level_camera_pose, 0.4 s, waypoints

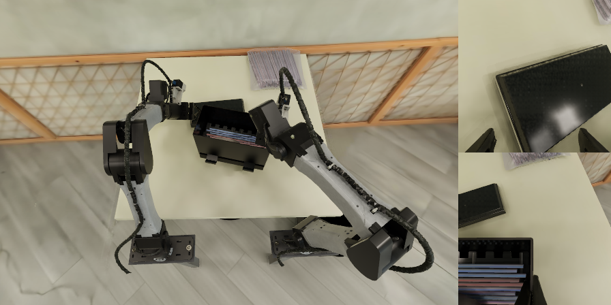R 122 634 402, 10 75 66, 97 6 -22, 2. L -173 793 607, 46 71 53, 89 -36 -28, 78. Camera 859, -2 89 46, 100 2 0
R530658351510575566597506478002 L457698402546571553589464472078

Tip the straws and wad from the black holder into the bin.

R530658351509575566598507479000
